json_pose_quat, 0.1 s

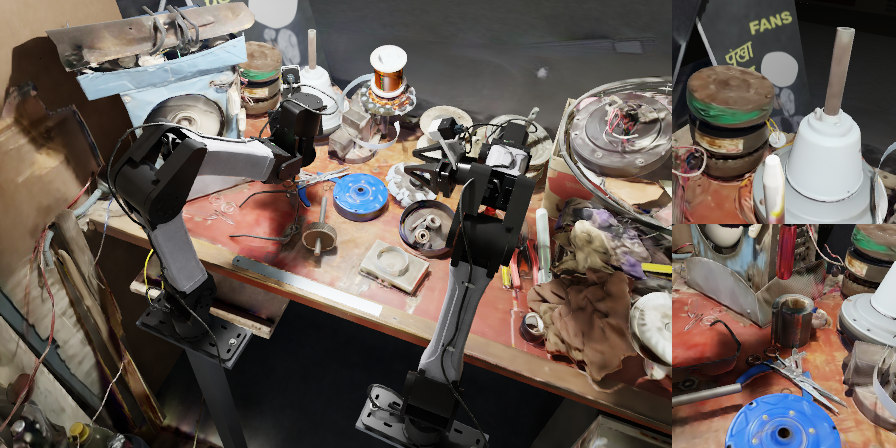R 432 -37 185, 2 98 -19, 100 -1 5, 44. L 434 233 241, 84 53 -15, 54 -84 4, 6. Camera -400 -253 999, 58 27 -77, 43 -90 0
{"right": {"position": [0.432, -0.037, 0.185], "rotation": [0.432, -0.538, -0.554, -0.466], "gripper": 0.044}, "left": {"position": [0.434, 0.233, 0.241], "rotation": [0.169, -0.723, -0.226, -0.631], "gripper": 0.006}}

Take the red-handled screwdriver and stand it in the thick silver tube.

{"right": {"position": [0.428, -0.040, 0.177], "rotation": [0.456, -0.550, -0.535, -0.452], "gripper": 0.045}, "left": {"position": [0.442, 0.277, 0.235], "rotation": [0.197, -0.708, -0.274, -0.620], "gripper": 0.000}}
